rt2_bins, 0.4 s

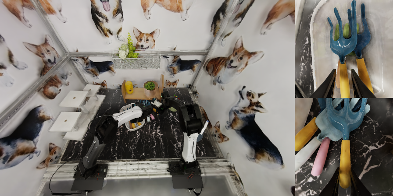R 427 -167 30, 18 36 -91, 75 -65 -11, 23. L 336 57 53, 27 48 -84, 33 -86 -39, 33. Camera -50 -55 790, 65 -2 -76, -3 -100 0

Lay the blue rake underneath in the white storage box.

0 103 118 153 139 139 128 255 130 124 142 87 116 119 144
